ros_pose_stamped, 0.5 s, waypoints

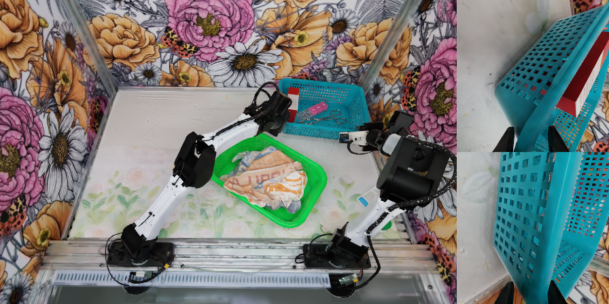R 432 -458 93, 75 9 -65, 65 7 76, 31. L 479 -171 102, 58 -46 -67, 53 -41 74, 30. Camera -183 27 888, 55 1 -84, 1 -100 0
right_pose: {position: {x: 0.4316, y: -0.4577, z: 0.0935}, orientation: {x: 0.607, y: 0.677, z: 0.312, w: 0.275}}
right_gripper: {position: 0.0309}
left_pose: {position: {x: 0.4795, y: -0.1713, z: 0.1017}, orientation: {x: 0.822, y: 0.402, z: 0.175, w: 0.364}}
left_gripper: {position: 0.0300}

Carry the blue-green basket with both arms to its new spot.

right_pose: {position: {x: 0.4349, y: -0.4597, z: 0.0977}, orientation: {x: 0.604, y: 0.677, z: 0.313, w: 0.280}}
right_gripper: {position: 0.0312}
left_pose: {position: {x: 0.4795, y: -0.1702, z: 0.0995}, orientation: {x: 0.822, y: 0.402, z: 0.180, w: 0.362}}
left_gripper: {position: 0.0308}
